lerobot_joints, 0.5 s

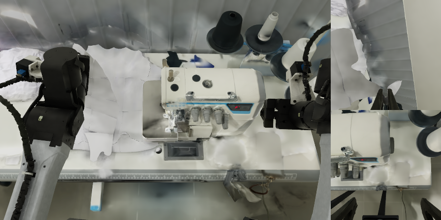R joints -14 78 99 -85 -6 -11, 275 -278 309, 46 0 -89, -2 -100 -1, 93. L joints -7 73 77 -27 -16 -80, 401 229 358, 91 17 -38, 41 -22 89, 9. Camera -7 22 879, 45 -2 -89, 0 -100 2
{"right_j1.pos": -13.8, "right_j2.pos": 77.8, "right_j3.pos": 99.0, "right_j4.pos": -84.7, "right_j5.pos": -6.3, "right_j6.pos": -11.0, "right_grip.pos": 100, "left_j1.pos": -6.7, "left_j2.pos": 72.6, "left_j3.pos": 76.7, "left_j4.pos": -27.3, "left_j5.pos": -15.7, "left_j6.pos": -80.0, "left_grip.pos": 9}

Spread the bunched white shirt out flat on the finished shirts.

{"right_j1.pos": -13.8, "right_j2.pos": 77.8, "right_j3.pos": 99.0, "right_j4.pos": -84.7, "right_j5.pos": -6.3, "right_j6.pos": -11.0, "right_grip.pos": 100, "left_j1.pos": -6.1, "left_j2.pos": 75.6, "left_j3.pos": 78.2, "left_j4.pos": -26.3, "left_j5.pos": -15.5, "left_j6.pos": -80.0, "left_grip.pos": 0}
